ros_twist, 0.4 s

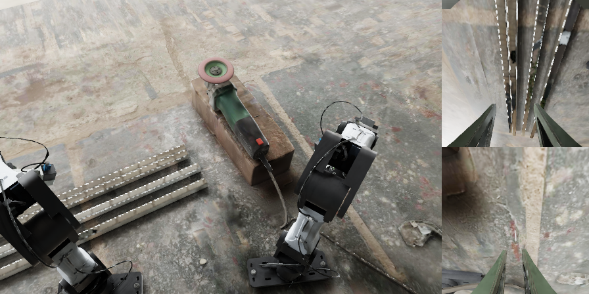R 190 -390 45, -2 1 -100, 21 -98 -1, 25. L 198 414 140, 7 9 -99, -93 -36 -9, 60. Camera -280 -25 963, 58 -7 -81, -12 -99 0

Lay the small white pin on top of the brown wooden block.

right_twist: {linear: {x: -0.001, y: 0.001, z: -0.011}, angular: {x: -0.01, y: 0.01, z: 0.02}}
right_gripper: {position: 0.030}
left_twist: {linear: {x: 0.000, y: 0.000, z: 0.000}, angular: {x: 0.00, y: 0.00, z: 0.00}}
left_gripper: {position: 0.061}
